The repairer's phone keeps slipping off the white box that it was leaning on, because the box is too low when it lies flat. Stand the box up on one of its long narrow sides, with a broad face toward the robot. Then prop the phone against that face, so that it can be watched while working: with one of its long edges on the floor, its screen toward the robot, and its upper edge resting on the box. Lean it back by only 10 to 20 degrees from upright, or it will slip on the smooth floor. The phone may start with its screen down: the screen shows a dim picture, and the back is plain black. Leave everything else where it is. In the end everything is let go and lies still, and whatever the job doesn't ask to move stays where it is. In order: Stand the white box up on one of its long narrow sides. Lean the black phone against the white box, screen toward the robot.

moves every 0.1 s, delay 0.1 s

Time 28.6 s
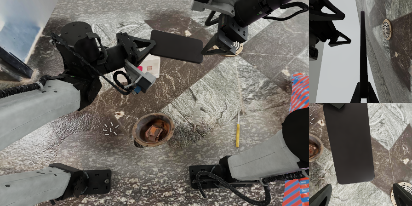C567 R542574331450585520522490597093 L503578330585510551482598510009

R521497495504502508500 L493497488487503495493
R517496497505501507500 L491502486481503494493
R515497497505501507500 L486506485476502494493
R515496498505502505500 L485506485473501493493
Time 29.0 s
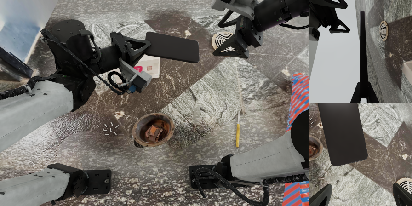C567 R550575331445580523528492596093 L499579328584515552485599496009

R507498498504500501500 L485507484471501493493
R503499499503499498500 L486507484470501492492
R502500499503499498500 L486506484470501492492
R502500499503499498500 L486504484470501491492
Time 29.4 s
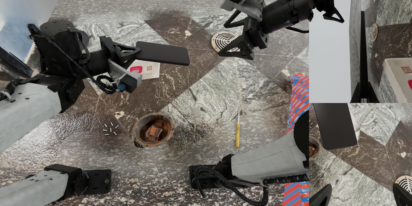C567 R551575331444579524528492596093 L492584325582526551489594469009

R502500499502499498500 L487501485470502491492
R502500498 L488499485471502490492
R502500498 L488498485471502490492
R502499499502500498500 L489501484470502490492
